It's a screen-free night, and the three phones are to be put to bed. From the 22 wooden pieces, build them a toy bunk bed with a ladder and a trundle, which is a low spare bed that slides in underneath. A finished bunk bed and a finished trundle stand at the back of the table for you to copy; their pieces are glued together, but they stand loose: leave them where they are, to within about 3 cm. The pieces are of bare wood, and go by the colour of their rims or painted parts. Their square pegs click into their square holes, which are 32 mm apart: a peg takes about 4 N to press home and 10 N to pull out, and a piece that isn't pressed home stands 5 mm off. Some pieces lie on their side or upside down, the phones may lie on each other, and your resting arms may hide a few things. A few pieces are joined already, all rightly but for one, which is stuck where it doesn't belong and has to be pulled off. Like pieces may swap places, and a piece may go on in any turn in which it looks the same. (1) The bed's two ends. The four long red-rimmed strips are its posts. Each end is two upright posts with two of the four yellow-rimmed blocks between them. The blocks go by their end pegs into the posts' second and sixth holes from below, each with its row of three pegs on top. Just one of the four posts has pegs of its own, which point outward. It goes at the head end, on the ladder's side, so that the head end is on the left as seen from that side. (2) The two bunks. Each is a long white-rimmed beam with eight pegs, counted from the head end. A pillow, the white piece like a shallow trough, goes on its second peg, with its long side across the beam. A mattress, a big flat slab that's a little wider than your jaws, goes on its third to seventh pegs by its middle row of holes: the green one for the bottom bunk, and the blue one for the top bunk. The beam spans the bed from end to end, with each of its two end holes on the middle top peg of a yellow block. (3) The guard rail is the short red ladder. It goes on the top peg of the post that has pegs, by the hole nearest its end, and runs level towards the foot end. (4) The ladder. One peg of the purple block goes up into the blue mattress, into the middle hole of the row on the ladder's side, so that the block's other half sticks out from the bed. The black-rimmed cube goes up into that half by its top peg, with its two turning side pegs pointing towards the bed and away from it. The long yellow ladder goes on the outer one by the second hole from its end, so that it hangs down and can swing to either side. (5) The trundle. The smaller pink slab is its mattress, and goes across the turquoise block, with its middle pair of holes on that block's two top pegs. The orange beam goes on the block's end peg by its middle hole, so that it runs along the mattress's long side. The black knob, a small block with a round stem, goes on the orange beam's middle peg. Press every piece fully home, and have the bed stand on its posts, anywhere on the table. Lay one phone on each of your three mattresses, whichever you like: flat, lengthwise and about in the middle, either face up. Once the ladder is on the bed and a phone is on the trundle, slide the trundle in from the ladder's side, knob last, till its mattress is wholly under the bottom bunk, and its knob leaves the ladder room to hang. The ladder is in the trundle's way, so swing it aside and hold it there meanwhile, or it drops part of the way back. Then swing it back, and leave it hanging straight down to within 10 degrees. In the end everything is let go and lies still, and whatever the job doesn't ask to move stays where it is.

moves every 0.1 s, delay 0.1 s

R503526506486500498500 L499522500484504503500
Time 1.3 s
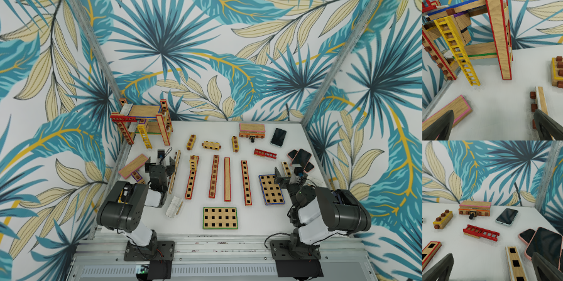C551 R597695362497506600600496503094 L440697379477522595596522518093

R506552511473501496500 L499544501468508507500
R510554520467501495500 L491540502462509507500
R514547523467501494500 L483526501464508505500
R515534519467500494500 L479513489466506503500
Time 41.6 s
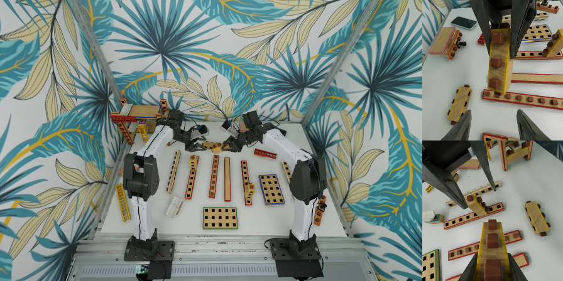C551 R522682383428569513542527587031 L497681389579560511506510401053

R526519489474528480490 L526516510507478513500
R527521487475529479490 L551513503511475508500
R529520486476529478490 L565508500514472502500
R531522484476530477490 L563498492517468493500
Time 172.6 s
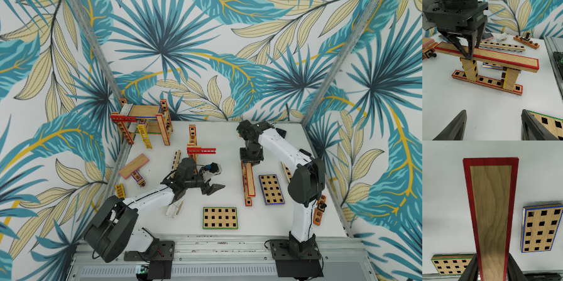C551 R550693363501600498600499496031 L518685343590536524526499403064

R505491499502499502490 L502495503
R504491499 L501498501
R501492500 L501498501
R500495500
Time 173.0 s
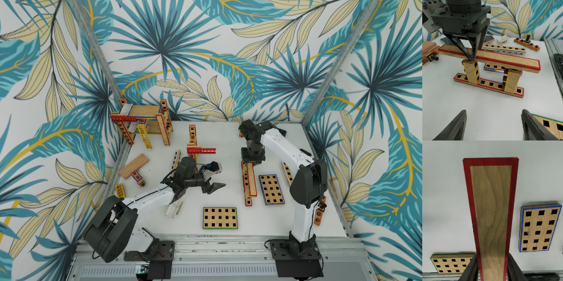C551 R552691363500600500600500497031 L518684344591535524526500403064

hold
hold
hold
hold
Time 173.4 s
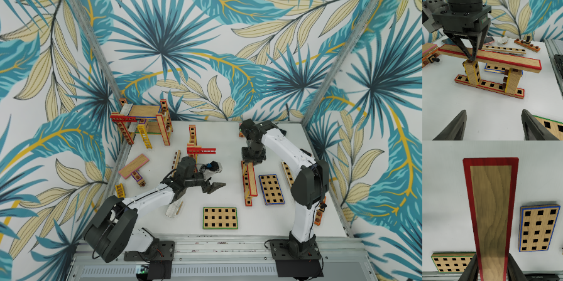C551 R552690363500600500600500497031 L518684344591534524526500403064

hold
R501503501499500500490
R503505502498501500490
R503506502
R502506502
R500506501
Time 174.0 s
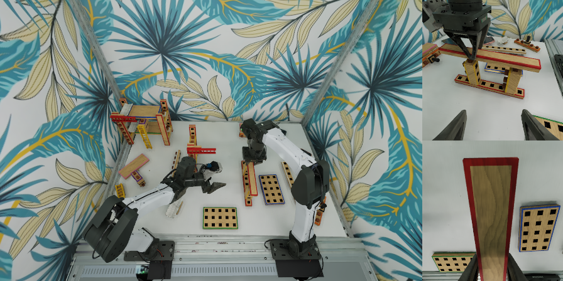C551 R553690363499600500600501496031 L518684344591534524526500403064

R500506500
R500506500
R500506500
R500506500
R500506501
R500506500
R500505500
R500504500
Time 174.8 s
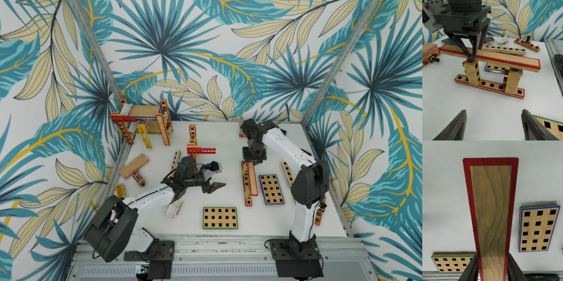C551 R553691363499600499600501496031 L518684344591534524526500403064

R500502500
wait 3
R499503500
R499506500
R499507501
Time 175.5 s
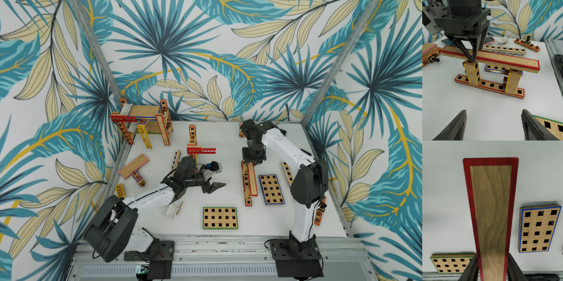C551 R553693363500600499600500496031 L518684344591534524526500403064

R499506501
R499503501
R499501500
R499500500
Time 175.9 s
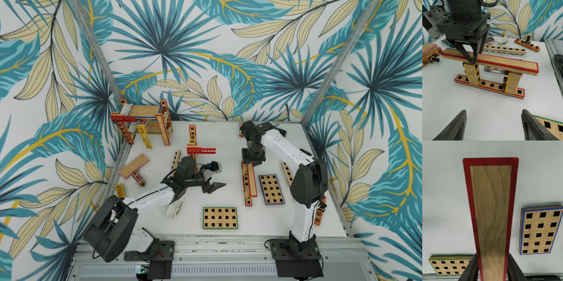C551 R553694363499600498600501496031 L518684344591534524526500403064

hold
R501510502500500498490
R502521504499500497490
R503529506499500496490
R504535507498500494490
R504531507498500495490
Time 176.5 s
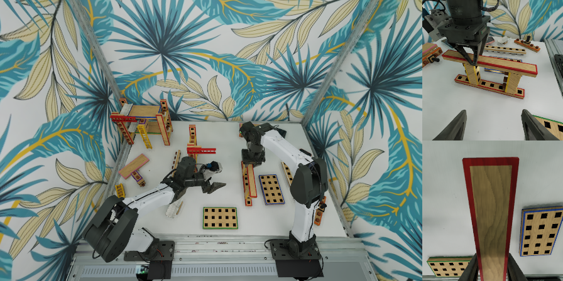C551 R553696363500600498600500497031 L518684344591534524526500403064

R503531507498500495490
R503531507498500495490
R503531507498500495490
R503530507498500495490
R503531507498500495490
R503531507498500495490
R503530507498500495490
R501513502499500498490
R499495498500500500490
R499495498
R499496499
R500496500
R500496500
R500496500
R499496500
R500496500
R500496500
R500496500
R500496500
R500496501
R500497501
hold
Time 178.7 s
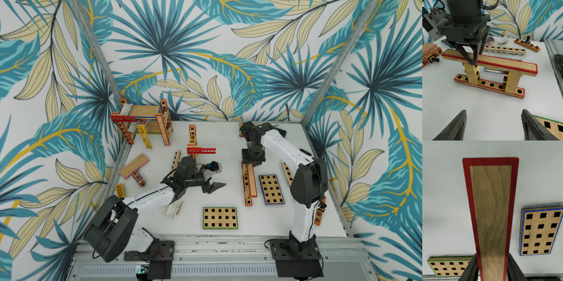C551 R553695363500600499600500497031 L518684344591534524526500403064

hold
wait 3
R502492497498500499490
R503483493496500498490
R502478496498500499490
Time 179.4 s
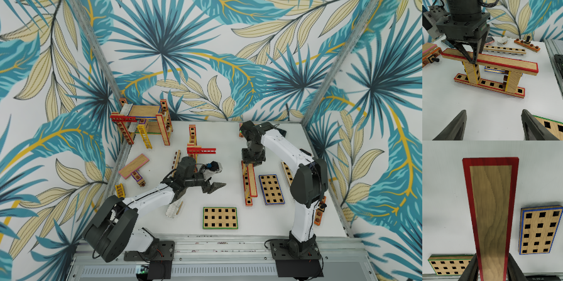C551 R553692363500600498600500497031 L518684344591534524526500403064

R502478499500499499490
R501482503502499500490
R499484507505498500490
R497487513508497500490
